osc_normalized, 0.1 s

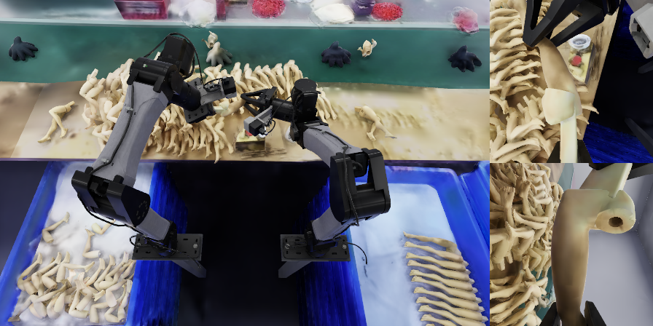R 380 -8 256, 39 91 -10, 16 4 99, 22. L 313 85 289, 32 -42 -85, -94 -26 -22, 11. Camera -162 -7 884, 46 0 -89, 0 -100 1

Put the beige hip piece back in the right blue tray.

[0.000, 0.000, 0.000, 0.000, 0.000, 0.000, 1.00, 0.000, 0.000, 0.000, 0.000, 0.000, 0.000, 0.99]
